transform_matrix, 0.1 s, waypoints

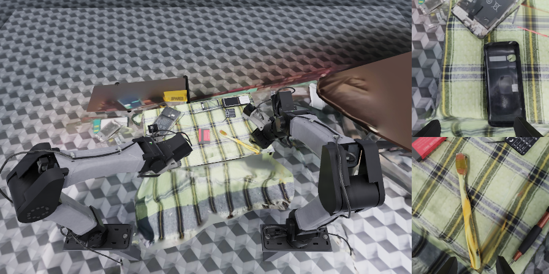R 328 -207 78, 33 37 -87, 72 -69 -2, 38. L 245 126 77, 52 17 -83, 26 -96 -3, 71. Camera -156 -50 846, 53 2 -85, 1 -100 -2
right matrix: 0.604 0.725 0.331 0.328 0.624 -0.689 0.370 -0.207 0.496 -0.017 -0.868 0.078; gripper: 0.038
left matrix: 0.810 0.264 0.524 0.245 0.203 -0.964 0.171 0.126 0.551 -0.032 -0.834 0.077; gripper: 0.071

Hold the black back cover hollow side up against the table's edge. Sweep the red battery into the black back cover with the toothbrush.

right matrix: 0.538 0.774 0.334 0.336 0.650 -0.633 0.421 -0.187 0.537 -0.009 -0.844 0.066
left matrix: 0.761 0.323 0.563 0.250 0.252 -0.946 0.203 0.112 0.598 -0.013 -0.801 0.067; gripper: 0.070
